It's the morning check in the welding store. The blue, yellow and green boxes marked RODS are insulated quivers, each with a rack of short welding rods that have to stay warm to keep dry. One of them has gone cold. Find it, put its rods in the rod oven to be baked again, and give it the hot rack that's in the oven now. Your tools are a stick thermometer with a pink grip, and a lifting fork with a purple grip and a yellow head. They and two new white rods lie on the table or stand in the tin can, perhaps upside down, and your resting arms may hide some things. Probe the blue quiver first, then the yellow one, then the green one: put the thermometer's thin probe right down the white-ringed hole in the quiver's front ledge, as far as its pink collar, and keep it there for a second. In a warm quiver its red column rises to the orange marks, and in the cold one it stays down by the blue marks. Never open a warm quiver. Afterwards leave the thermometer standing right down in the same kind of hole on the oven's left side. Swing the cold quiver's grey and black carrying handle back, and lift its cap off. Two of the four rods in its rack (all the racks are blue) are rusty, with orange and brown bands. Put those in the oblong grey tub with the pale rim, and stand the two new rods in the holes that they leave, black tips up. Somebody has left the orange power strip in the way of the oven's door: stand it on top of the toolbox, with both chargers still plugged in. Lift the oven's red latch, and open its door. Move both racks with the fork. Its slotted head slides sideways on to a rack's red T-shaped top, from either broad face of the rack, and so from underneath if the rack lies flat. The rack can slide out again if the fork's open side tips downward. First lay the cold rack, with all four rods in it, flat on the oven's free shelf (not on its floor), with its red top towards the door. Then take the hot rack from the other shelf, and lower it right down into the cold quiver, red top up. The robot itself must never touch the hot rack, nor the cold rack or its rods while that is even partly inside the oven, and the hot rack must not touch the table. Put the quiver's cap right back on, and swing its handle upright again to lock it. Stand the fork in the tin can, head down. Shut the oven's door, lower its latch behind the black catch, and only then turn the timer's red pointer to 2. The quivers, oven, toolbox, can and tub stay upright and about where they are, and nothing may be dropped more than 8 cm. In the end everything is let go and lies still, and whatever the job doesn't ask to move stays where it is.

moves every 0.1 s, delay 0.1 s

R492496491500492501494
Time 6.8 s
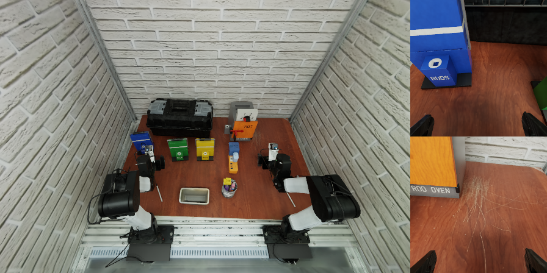C552 R591701378501542591600491503091 L427705376487547587599506511091

R485493482500484501494
R477489474500477502490
R474486472501473502493
R470488471500471502490
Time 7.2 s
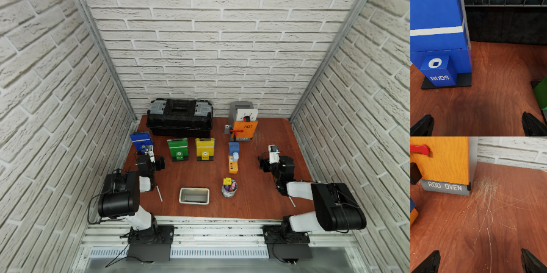C552 R588698373490541591599492515082 L427705376487547587599506511091

R467492468498469502493
R466494466497468502490
R466495464497468502493
R466496463497468503490
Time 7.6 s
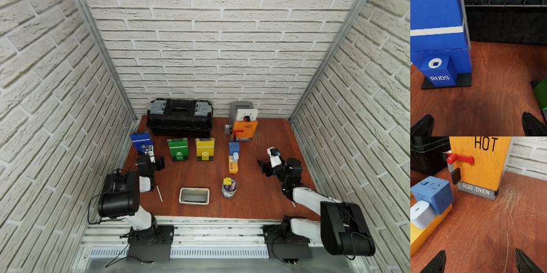C552 R581693366466539586591493540069 L427705376487547587599506511091

R466496462496468503493
R466495461497468503490
R467491462497468503493
R468485464499468504490
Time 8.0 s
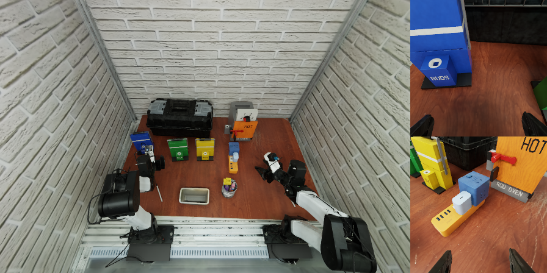C552 R571692354440541569575497566055 L427705376487547587599506511091

R469482465500468504494
R470483463500468505490
R470483461499468505493
R470483460499469505490
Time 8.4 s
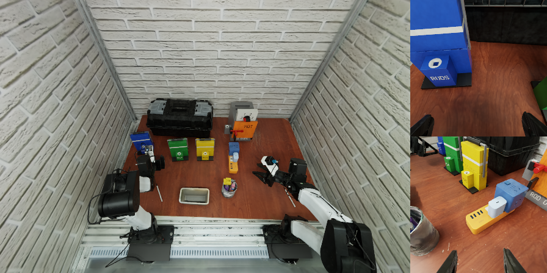C552 R565688347425539553556497583045 L427705376487547587599506511091

R470483459499469506494
R471485459498469506490
R473485461497472506493
R478486467498477506500
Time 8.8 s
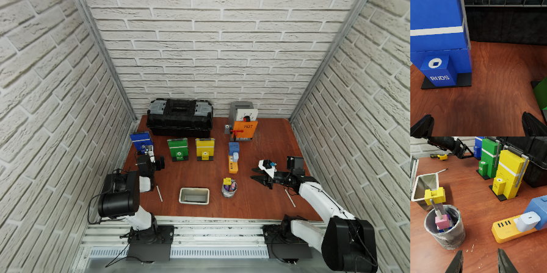C552 R558685339413538530532498595033 L427705376487547587599506511091

R479488473498482506495
R481491479498487506495
R482492484498490505500
R485491488498493505500
